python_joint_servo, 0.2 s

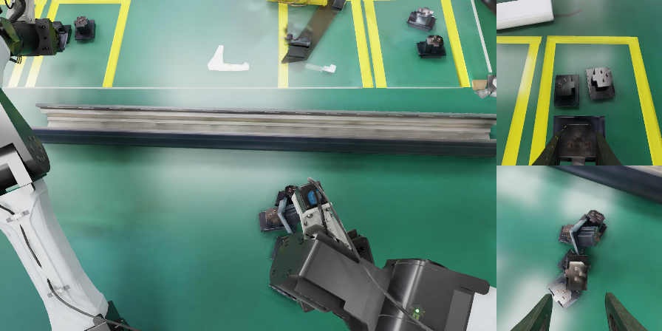R joints 67 55 39 -47 23 40, 147 -47 117, 52 24 -82, 38 -93 -4, 53. L joints 27 143 125 -28 17 20, 595 479 77, 72 3 -70, 2 -100 -2, 32. Camera -5 1 699, 44 7 -89, 4 -100 -6
right.servo_j([1.173, 0.959, 0.684, -0.820, 0.399, 0.703])
right.gripper.move(0.053)
left.servo_j([0.471, 2.504, 2.176, -0.489, 0.304, 0.344])
left.gripper.move(0.032)

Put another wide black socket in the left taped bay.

right.servo_j([1.234, 0.982, 0.651, -0.811, 0.463, 0.787])
left.servo_j([0.483, 2.571, 2.276, -0.507, 0.327, 0.356])
left.gripper.move(0.000)
